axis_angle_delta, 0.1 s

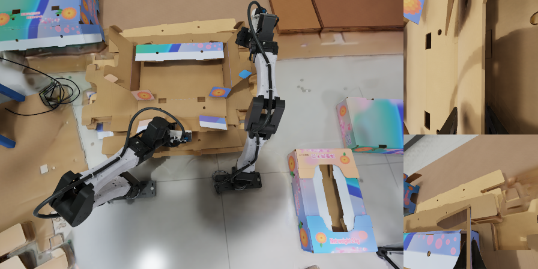R 564 -272 286, 82 24 -52, -2 -90 -44, 3. L 234 23 115, 58 -50 -65, -75 1 -67, 31. Camera -151 -29 1017, 36 -6 -93, -8 -100 3

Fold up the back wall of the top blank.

right position: 0.0 0.0 0.0; rotation: -0.22 0.17 -0.96 0.5; gripper: 0.0
left position: 0.6 -0.1 1.2; rotation: 0.43 -0.84 -0.32 4.9; gripper: 3.3
